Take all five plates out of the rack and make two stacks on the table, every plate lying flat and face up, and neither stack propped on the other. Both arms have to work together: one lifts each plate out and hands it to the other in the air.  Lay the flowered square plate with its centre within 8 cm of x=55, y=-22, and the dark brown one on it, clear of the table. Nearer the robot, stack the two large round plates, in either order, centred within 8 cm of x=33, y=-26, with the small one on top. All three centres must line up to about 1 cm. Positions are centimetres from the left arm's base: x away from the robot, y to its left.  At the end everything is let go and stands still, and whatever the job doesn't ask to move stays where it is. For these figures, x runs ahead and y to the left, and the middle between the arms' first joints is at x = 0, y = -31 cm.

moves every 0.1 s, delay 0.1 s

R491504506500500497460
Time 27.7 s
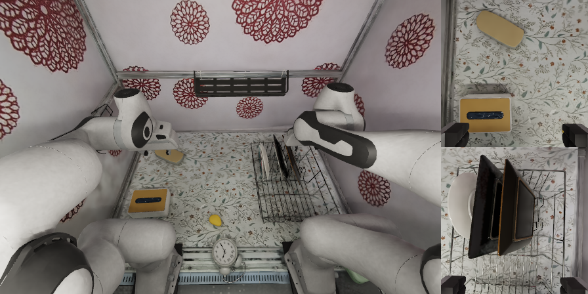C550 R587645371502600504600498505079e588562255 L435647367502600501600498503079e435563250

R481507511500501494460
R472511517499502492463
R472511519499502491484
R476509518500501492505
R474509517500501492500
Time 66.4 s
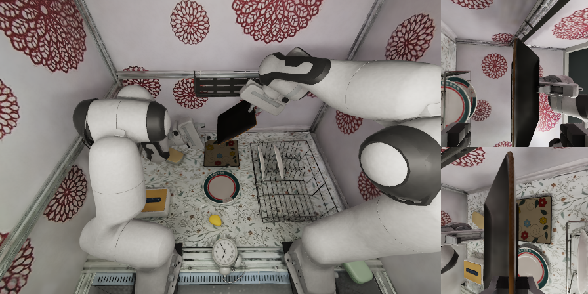C550 R533629410449586500586551500003e585556297 L484658411597475500475403500076e440577339

hold
hold
hold
hold
L512497500500500499460
L524495500500500499460
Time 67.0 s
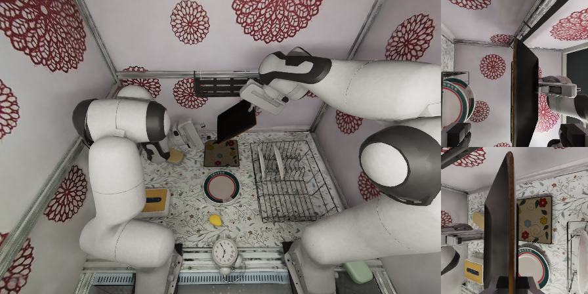C550 R533629410449586500586551500003e585556297 L485658410597474500474403500060e440577339

L521497501500500500466
L516498501500500500488
L512497501499499499507
L517496501
L514497501
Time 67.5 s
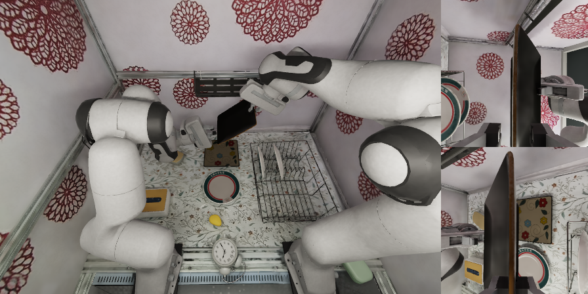C550 R533629410449586499586551500003e585556297 L496656410596473501473404500024e443576338

L509497501
L506498501
L509498500
L508498500
L507498501
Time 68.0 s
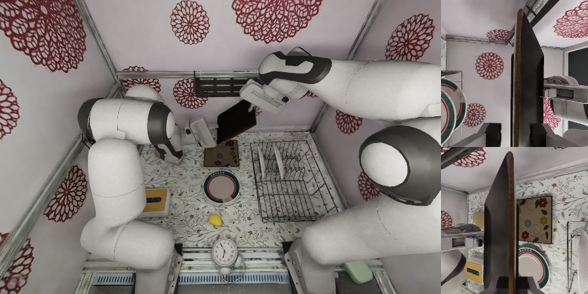C550 R533629410449586499586551500003e585556297 L500655411596473501473404500024e444575337

L507498501
L507499501
L504499501
hold
hold
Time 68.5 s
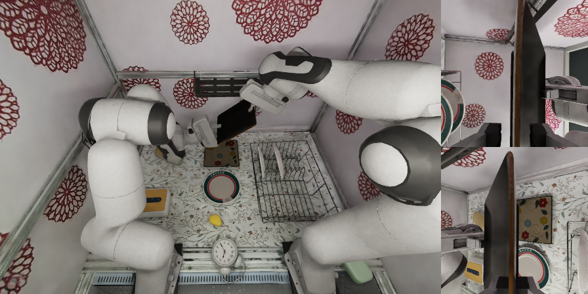C550 R533629410449586499586551500003e585556297 L502654411596473501473404500024e445575336

hold
L500500500500500501476
L500500500500500501476
L500500500500501500490
hold
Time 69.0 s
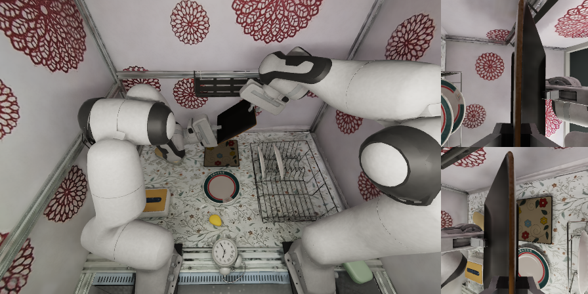C550 R533629410449586499586551500003e585556297 L502654411596474501473404501004e445575336

hold
hold
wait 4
R500500500501500500529
R500500500501500500529
R500501499500500500524
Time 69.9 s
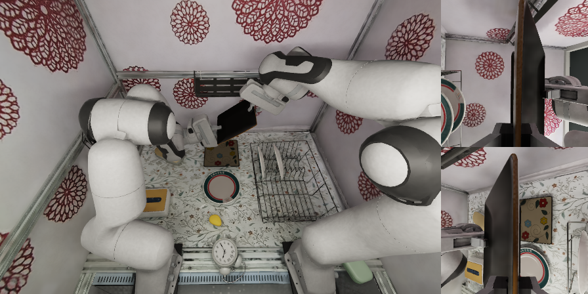C550 R533628411448586500586552501029e585556297 L502655410596474500474404501004e445575337

R500503499 L499497501
R500502500 L499497501
L500497500
hold
hold
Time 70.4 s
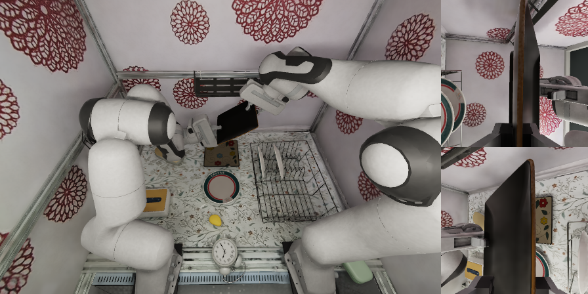C550 R533629410448586500586552500031e585556296 L502654411596473500473404501004e445575337

hold
R507489500
R515477500
R523486495500500493500 L491510500
R524503490500500486500 L481520500
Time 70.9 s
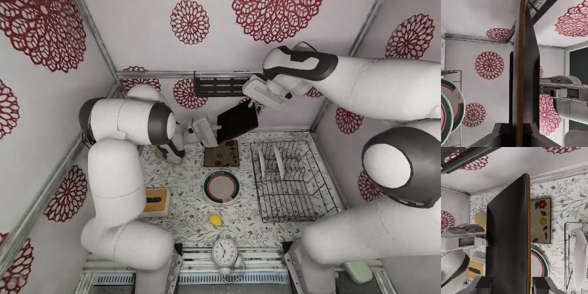C550 R539622410451587500587549501031e586556295 L501655411596473501473404501004e444576337

R517526488500500482500 L477528503500500506496
R514531490501501483500 L481527506501501511496
R510523493501501488500 L492515506501501510496
R510522492501500488500 L496513506500501511496
R513525491500500484500 L496518507500500515494
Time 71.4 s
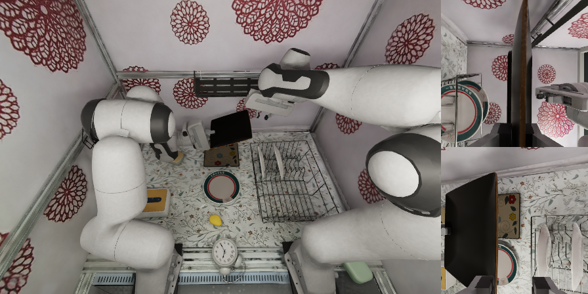C550 R545635405475597500597525501031e586556292 L493666413599487501487401501007e443578340

R511523492500501487500 L496512507500501513494
R509523493501500488500 L497510507500501511494
R514525492501500485500 L495516507500501515494
R510524493501500487500 L495515507500500513494
R507524494501500488500 L497511507500501512494
